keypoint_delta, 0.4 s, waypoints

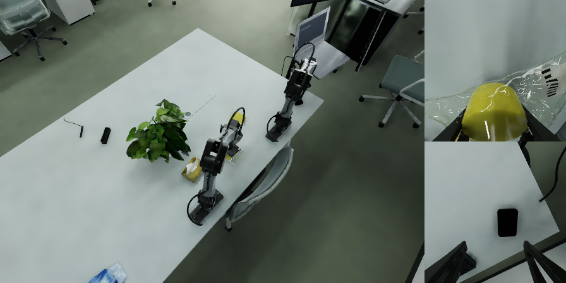R 539 1204 1088, -2 99 17, 97 -2 22, 93. L 93 1269 665, 2 100 3, 73 0 -68, 63. Camera 1314, 0 86 50, 100 0 0

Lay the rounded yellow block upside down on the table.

R516521503525512505533484500 L498498496494499500503501490
